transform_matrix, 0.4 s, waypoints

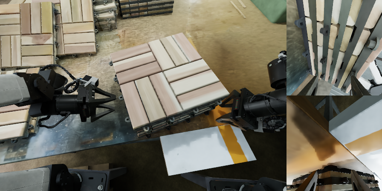R 231 -216 31, 14 42 -90, -92 39 4, 56. L 228 144 94, 20 -93 -32, 26 -27 93, 54. Camera 72 15 453, 46 8 -89, 5 -100 -6
right matrix: -0.372 -0.918 0.137 0.231 -0.819 0.394 0.417 -0.216 -0.437 0.043 -0.898 0.031; gripper: 0.056
left matrix: 0.944 0.265 0.196 0.228 0.267 -0.266 -0.926 0.144 -0.193 0.927 -0.322 0.094; gripper: 0.054

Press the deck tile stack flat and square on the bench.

right matrix: -0.240 -0.910 0.338 0.245 -0.860 0.361 0.361 -0.242 -0.450 -0.204 -0.870 0.082; gripper: 0.079
left matrix: 0.963 0.153 0.221 0.203 0.261 -0.339 -0.904 0.161 -0.064 0.928 -0.367 0.115; gripper: 0.080
